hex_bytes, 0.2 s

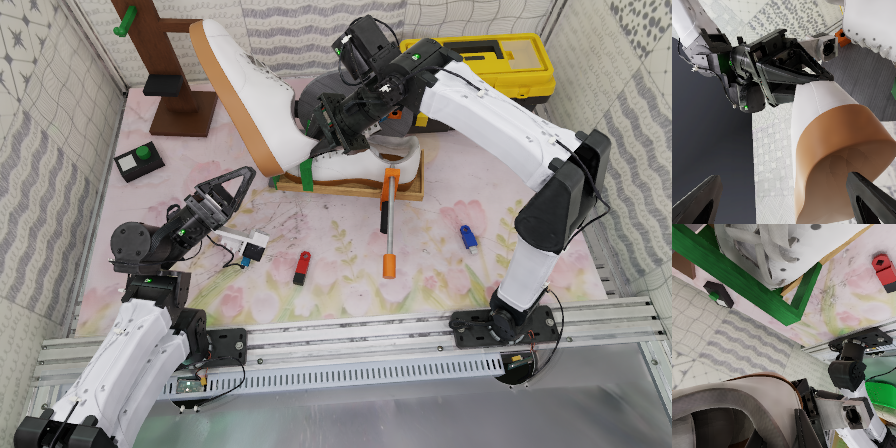R -54 557 453, -71 70 -5, 42 38 -82, 18. L -155 535 382, 74 -29 60, -16 79 59, 88. Camera 833, -2 88 48, 100 2 0

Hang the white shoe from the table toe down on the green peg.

81F81E8117E2816820FFF80080080080080080004D
